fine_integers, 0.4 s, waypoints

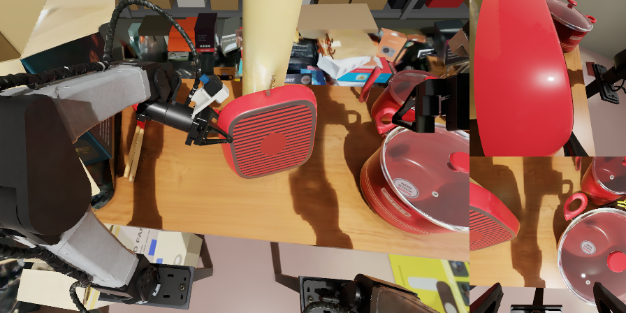R 272 -270 310, 45 0 -89, 2 -100 1, 93. L 324 59 168, -7 -90 -43, -93 -9 36, 34. Camera 53 8 563, 47 7 -88, 7 -100 -4
27188,-27041,30951,30542,331,7274,9320,32423,5878,16788,16926,-12136,6753,3392

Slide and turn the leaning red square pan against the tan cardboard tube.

27183,-27040,30956,30543,330,7277,9320,33197,6173,17334,16791,-11689,6912,3188
